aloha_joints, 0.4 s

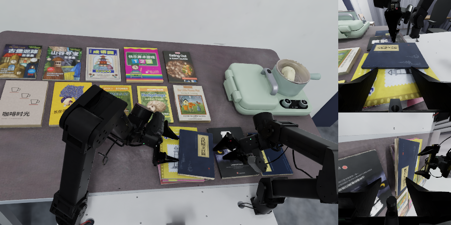R joints -2 66 27 -41 -42 -166, 180 -191 53, 14 67 -73, 15 71 69, 64. L joints -39 108 41 21 54 40, 207 -32 44, -17 -89 -41, -98 19 0, 87. Camera -251 201 839, 60 -23 -77, -14 -97 18
[-0.673, 1.882, 0.711, 0.367, 0.948, 0.697, 0.99, -0.027, 1.153, 0.473, -0.714, -0.741, -2.894, 0.73]

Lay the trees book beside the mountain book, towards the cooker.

[-0.659, 1.885, 0.695, 0.359, 0.944, 0.708, 1.00, -0.059, 1.209, 0.394, -0.555, -0.965, -2.911, 0.73]
